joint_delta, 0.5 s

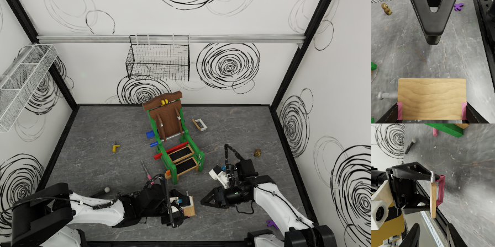R joints 8 66 31 -46 -58 -1, 150 -139 116, -3 85 -52, 23 -50 -83, 33. L joints -64 90 30 24 9 18, 147 -59 69, 20 -80 -57, -98 -14 -16, 70. Camera -125 -53 897, 64 -1 -77, -1 -100 1

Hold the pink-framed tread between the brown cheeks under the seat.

R512494486549469555501 L501495510522513502460
